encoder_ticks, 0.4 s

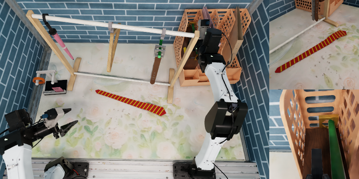R joints -1 125 109 -12 -7 1, 633 -310 233, 88 9 -46, 6 -100 -7, 12. L joints 29 56 46 -64 68 72, 216 246 230, 54 -76 -35, -82 -58 0, 60. Camera 53 -17 922, 38 0 -92, 1 -100 0
2032,3467,3286,1908,1964,2060,12,2377,2685,2570,1325,2824,2867,60

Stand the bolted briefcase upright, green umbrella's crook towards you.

2035,3463,3201,2002,1975,2050,0,2377,2685,2570,1325,2824,2867,60
